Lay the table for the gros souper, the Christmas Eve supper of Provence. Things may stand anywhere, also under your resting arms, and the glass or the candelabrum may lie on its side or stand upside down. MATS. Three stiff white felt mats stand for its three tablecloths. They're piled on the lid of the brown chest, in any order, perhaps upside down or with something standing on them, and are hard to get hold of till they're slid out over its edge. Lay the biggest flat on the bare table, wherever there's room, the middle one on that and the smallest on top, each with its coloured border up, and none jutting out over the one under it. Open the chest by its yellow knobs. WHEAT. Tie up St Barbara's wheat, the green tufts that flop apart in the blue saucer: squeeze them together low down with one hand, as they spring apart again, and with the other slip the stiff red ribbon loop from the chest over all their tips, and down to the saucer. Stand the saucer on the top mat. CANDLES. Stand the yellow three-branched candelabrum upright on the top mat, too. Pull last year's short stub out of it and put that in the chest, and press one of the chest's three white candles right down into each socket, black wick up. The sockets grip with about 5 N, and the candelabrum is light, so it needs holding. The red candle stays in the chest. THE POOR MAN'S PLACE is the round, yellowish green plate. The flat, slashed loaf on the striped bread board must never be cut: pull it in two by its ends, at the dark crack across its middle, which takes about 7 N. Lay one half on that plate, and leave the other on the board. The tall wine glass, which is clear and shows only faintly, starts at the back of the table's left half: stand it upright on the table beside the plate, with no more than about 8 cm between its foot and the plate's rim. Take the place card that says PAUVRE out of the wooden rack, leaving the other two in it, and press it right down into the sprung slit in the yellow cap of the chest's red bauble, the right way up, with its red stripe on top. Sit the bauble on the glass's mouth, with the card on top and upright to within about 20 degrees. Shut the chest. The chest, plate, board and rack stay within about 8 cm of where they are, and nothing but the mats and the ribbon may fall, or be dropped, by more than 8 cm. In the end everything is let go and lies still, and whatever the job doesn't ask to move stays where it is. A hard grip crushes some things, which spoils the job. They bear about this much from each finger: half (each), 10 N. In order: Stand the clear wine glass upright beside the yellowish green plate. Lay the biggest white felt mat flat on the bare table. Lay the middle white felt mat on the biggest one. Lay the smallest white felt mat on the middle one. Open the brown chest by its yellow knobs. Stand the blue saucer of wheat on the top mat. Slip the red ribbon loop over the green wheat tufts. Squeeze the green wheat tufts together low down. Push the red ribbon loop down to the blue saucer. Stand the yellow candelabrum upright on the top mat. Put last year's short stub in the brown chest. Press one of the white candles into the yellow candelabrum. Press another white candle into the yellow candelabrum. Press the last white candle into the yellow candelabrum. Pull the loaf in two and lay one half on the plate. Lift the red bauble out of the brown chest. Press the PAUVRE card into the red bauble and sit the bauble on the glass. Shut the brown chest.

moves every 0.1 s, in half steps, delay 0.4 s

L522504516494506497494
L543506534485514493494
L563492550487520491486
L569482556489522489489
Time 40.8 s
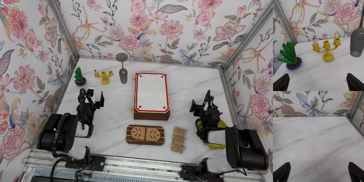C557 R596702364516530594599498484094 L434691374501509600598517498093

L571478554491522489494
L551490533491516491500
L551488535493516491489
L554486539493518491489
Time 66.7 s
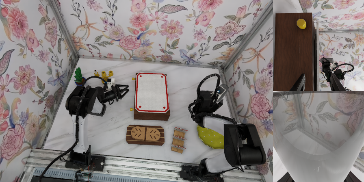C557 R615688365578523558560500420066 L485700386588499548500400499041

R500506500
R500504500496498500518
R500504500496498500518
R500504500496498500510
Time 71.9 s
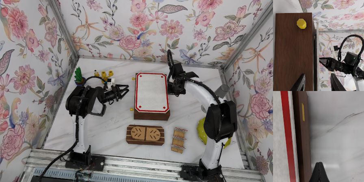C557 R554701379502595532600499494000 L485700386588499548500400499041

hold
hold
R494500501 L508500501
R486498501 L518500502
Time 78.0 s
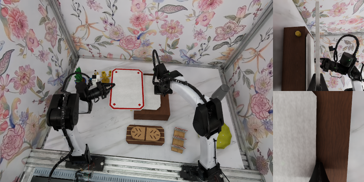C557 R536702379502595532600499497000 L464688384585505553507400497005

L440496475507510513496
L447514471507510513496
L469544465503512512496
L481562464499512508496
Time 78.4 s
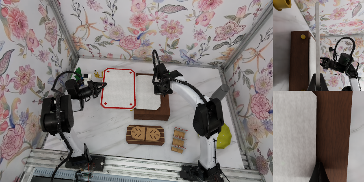C557 R536702379502595532600499497000 L451687384584508554511401498005

L495550472498512504496
L504556474496510502496
L508548473500510500496
L508546475500510500496
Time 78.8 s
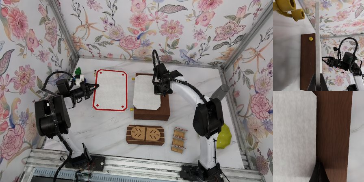C557 R536702379502595532600499497000 L440690382583514554519402497005

L506546475498508498496
L508530475498508496496
L508524477500508496496
L510520477500508496496
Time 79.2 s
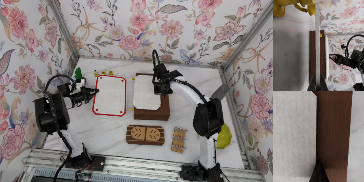C557 R536702379502595532600499497000 L439700380583518552522403498005

L510522477497508494496
L510520479495506494496
L510518479495506494496
L510516479497506494496
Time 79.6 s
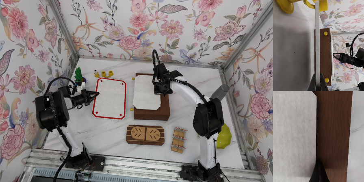C557 R536702379502595532600499497000 L438705379583520552524403498005

L510514479497506492496
L508514481495504492496
L510510481495504492496
L508506483497504494496
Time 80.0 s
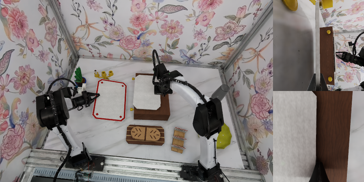C557 R536702379502595532600499497000 L439708378584521551525403498005

L509502485499504494496
L509502485499504494496
L509502485497504494496
L509502485497504492496
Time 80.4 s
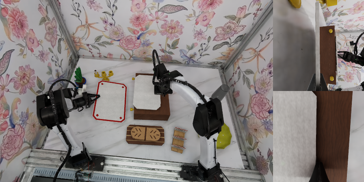C557 R536702379502595532600499497000 L439710377584521550525403499005

L507500487497504494496
L507498489497504494496
L505496493499504494496
L504494496
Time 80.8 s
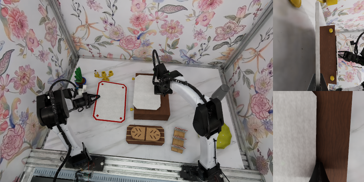C557 R536702379502595532600499497000 L439711377584521550525403498005

L502496498
hold
hold
hold
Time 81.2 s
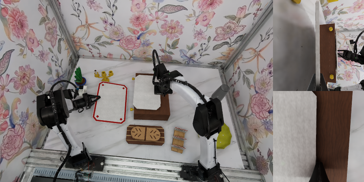C557 R536702379502595532600499497000 L439711375585520549524403499005

hold
hold
R499500506498502500500 L500506500500496502496
R497498510 L500510500500494502496
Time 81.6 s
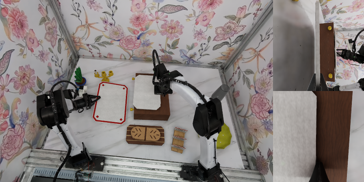C557 R536702379502595532600499497000 L440711375586519548522402499005

R487498513498504500500 L500518496500490500496
R477500510 L498524498500486502496
R466502505 L496522502500486504496
R458504500 L493516509503486508496
R460506498 L489510515505488516514
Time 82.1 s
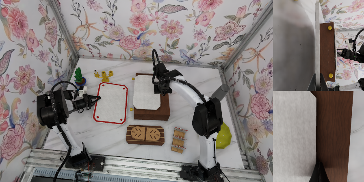C557 R535702380502595531600499496000 L440711374585518549522402499005

R468504499 L489512515504488522507
R484504499498506500500 L489518513501490530517
R494502501498506500500 L489520511499492538509
L489516511500494546511
